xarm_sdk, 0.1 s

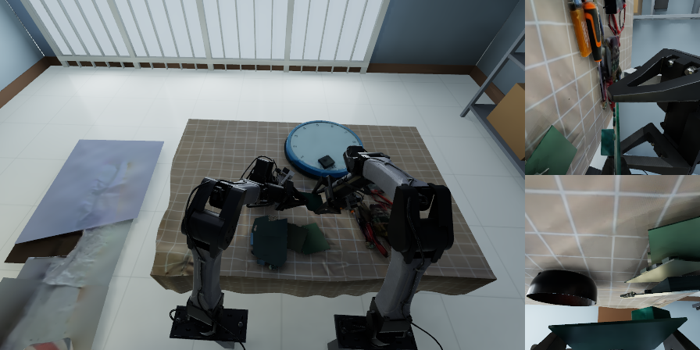R 365 -89 102, -2 62 -78, -100 -5 -2, 74. L 361 -44 111, 0 -94 -34, 0 -34 94, 3. Camera -108 71 824, 63 4 -78, 5 -100 -1
right.set_servo_cartesian([364.5, -89.0, 102.0, -178.5, 38.3, -86.1])
right.set_gripper_position(680)
left.set_servo_cartesian([361.2, -43.7, 110.5, 110.1, 0.0, -0.2])
left.set_gripper_position(29)

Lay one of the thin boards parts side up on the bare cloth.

right.set_servo_cartesian([364.7, -87.9, 104.1, -178.0, 38.3, -85.8])
right.set_gripper_position(552)
left.set_servo_cartesian([360.5, -43.6, 109.6, 109.8, 0.6, -0.5])
left.set_gripper_position(0)
